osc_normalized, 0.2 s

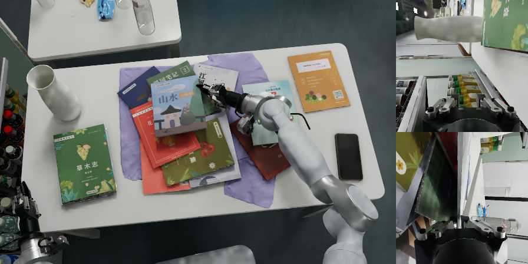R 735 -120 47, 66 67 -35, 24 25 94, 7. L 500 464 108, 96 20 -17, -17 -3 -99, 30. Camera 185 -4 1133, 33 -7 -94, -20 -98 0

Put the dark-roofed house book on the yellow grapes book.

[-0.003, 0.001, 0.001, 0.000, 0.000, 0.000, 1.00, 0.000, 0.000, 0.000, 0.000, 0.000, 0.000, 0.32]
